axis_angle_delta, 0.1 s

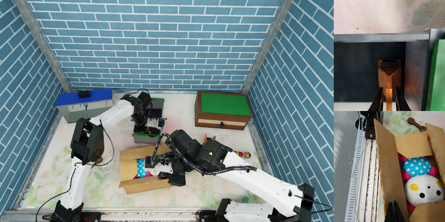R 105 -46 224, -3 59 -81, 100 3 -1, 0. L 397 34 60, -1 -25 -97, -100 7 -1, 17. Camera -132 -48 875, 64 -2 -77, -1 -100 2

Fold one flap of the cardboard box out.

right position: -0.1 -0.5 -1.2; rotation: -0.49 -0.28 -0.82 3.0
left position: 0.1 0.1 0.2; rotation: -0.33 -0.88 0.34 0.2; gripper: 1.6
